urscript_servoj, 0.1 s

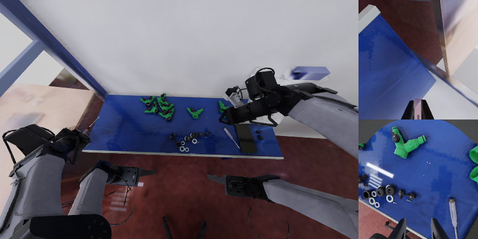R joints 14 81 63 -55 -17 -3, 275 -184 137, 17 35 -92, 35 -89 -28, 35. L joints 54 45 23 -25 11 -97, 163 495 100, 53 44 -72, 34 67 66, 10. Camera 49 4 562, 44 5 -90, 8 -100 -2
servoj([0.2456, 1.4218, 1.0997, -0.9653, -0.2941, -0.0476]) # right
rq_move(158) # right
servoj([0.9509, 0.7768, 0.3999, -0.4337, 0.1925, -1.6849]) # left
rq_move(227) # left

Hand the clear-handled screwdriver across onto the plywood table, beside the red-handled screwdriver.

servoj([0.2197, 1.4353, 1.0656, -1.0441, -0.2305, -0.1439]) # right
servoj([1.0006, 0.9048, 0.4619, -0.3523, 0.0553, -1.7399]) # left
rq_move(255) # left
